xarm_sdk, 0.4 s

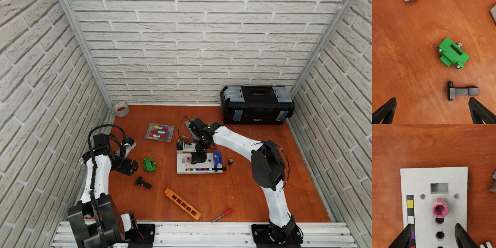R 322 41 70, -5 35 -94, 100 2 -5, 53. L 264 346 116, 37 -20 -91, -42 -90 3, 92. Camera -118 80 895, 62 0 -78, 0 -100 1
right.set_servo_cartesian([322.1, 40.6, 69.6, -177.2, -20.6, 89.9])
right.set_gripper_position(480)
left.set_servo_cartesian([264.2, 345.8, 116.2, 178.2, -25.0, -24.4])
left.set_gripper_position(839)

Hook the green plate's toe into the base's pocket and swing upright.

right.set_servo_cartesian([347.0, -8.1, 119.0, -179.8, -22.4, 82.7])
right.set_gripper_position(483)
left.set_servo_cartesian([277.2, 323.8, 92.7, 177.7, -30.9, -42.8])
left.set_gripper_position(848)
